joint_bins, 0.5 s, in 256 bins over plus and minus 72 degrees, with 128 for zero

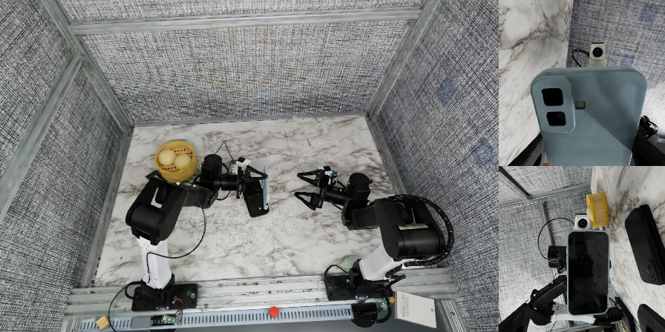R joints 0 93 20 63 -65 93, 302 -148 149, 40 91 -9, -22 1 -98, 94. L joints -26 115 52 45 65 -85, 324 -25 137, -4 -99 -12, 18 -12 98, 74. Camera -117 21 921, 55 -1 -83, -5 -100 -3

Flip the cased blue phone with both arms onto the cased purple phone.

127 129 128 131 128 130 255 125 123 154 48 104 167 162
